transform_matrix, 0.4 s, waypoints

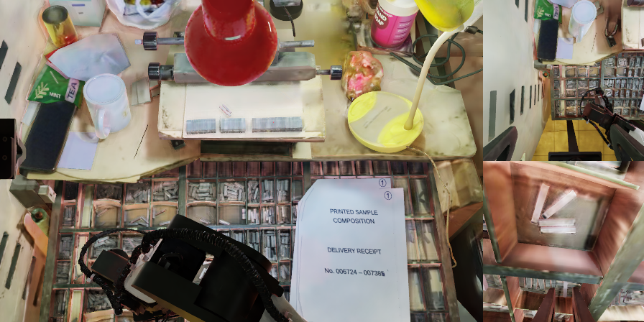R 190 93 -145, 10 -3 -99, 16 -99 5, 17. L 273 271 310, 45 0 -89, 0 -100 0, 94. Camera -36 -48 824, 49 -1 -87, -1 -100 0
right matrix: 0.982 0.158 0.104 0.190 0.163 -0.986 -0.034 0.093 0.098 0.050 -0.994 -0.145; gripper: 0.017
left matrix: 0.891 -0.003 0.454 0.273 -0.004 -1.000 0.001 0.271 0.454 -0.003 -0.891 0.310; gripper: 0.094

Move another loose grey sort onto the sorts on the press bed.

right matrix: 0.981 0.159 0.112 0.192 0.162 -0.987 -0.020 0.090 0.107 0.038 -0.993 -0.153; gripper: 0.000
left matrix: 0.891 -0.003 0.455 0.273 -0.004 -1.000 0.001 0.271 0.455 -0.003 -0.891 0.310
